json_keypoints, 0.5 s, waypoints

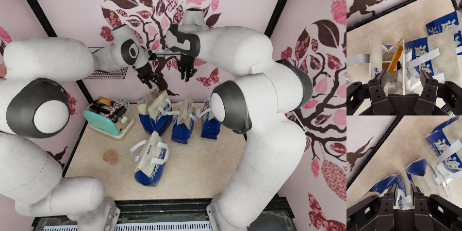R 592 -132 360, 0 7 -100, -74 -67 -4, 24. L 548 39 336, 0 -35 -94, -48 -83 30, 58. Camera -133 -54 881, 65 -1 -76, -2 -100 -1
{"right": {"points": [592.2, -140.0, 479.4, 608.1, -117.2, 360.6, 575.4, -146.6, 358.8]}, "left": {"points": [547.9, 80.9, 448.8, 529.8, 7.1, 348.1, 567.0, 71.6, 324.4]}}

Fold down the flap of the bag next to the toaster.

{"right": {"points": [546.9, -60.3, 468.4, 568.4, -29.4, 352.3, 540.4, -62.9, 346.6]}, "left": {"points": [469.9, 147.8, 436.4, 474.5, 49.5, 350.0, 525.0, 135.9, 318.2]}}
